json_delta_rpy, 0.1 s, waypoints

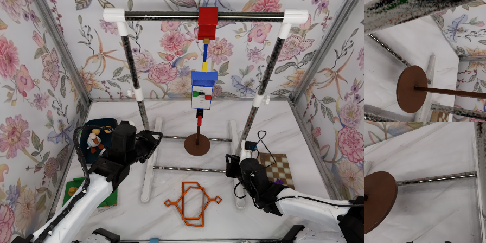R 309 -133 128, 88 24 -41, 7 -92 -39, 25. L 325 146 240, 73 -49 -47, 20 -49 85, 38. Camera -129 59 887, 64 0 -77, -1 -100 0

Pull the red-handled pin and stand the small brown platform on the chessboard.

{"right": {"position": {"x": 7.3, "y": 15.0, "z": 18.6}, "rotation": {"roll": -0.9, "pitch": -7.0, "yaw": 6.2}}, "left": {"position": {"x": -0.9, "y": -17.8, "z": 15.7}, "rotation": {"roll": -7.9, "pitch": -3.4, "yaw": 2.7}}}
